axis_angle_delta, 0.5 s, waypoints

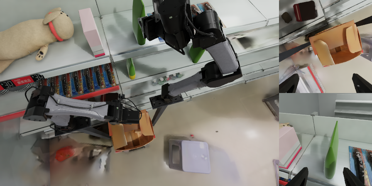R 179 -199 483, 93 24 -28, 25 -97 0, 61. L -47 9 89, 23 0 -97, -36 -93 -9, 92. Camera -233 -52 816, 37 -10 -92, -27 -96 0

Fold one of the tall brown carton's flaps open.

right position: 0.0 0.3 -0.1; rotation: -0.88 0.47 0.07 0.7; gripper: 6.0
left position: -8.5 -1.3 -19.0; rotation: 0.72 -0.24 0.65 12.5
